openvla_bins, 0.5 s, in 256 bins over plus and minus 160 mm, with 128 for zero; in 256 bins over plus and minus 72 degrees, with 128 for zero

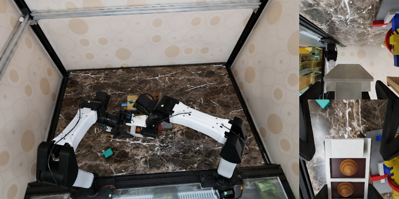R -17 142 811, -29 48 83, 12 -84 53, 49. L -79 133 810, 84 38 39, 12 -82 55, 77. Camera 927, 0 -54 -84

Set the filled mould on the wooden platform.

128 128 128 128 128 128 22 128 128 128 129 128 127 102
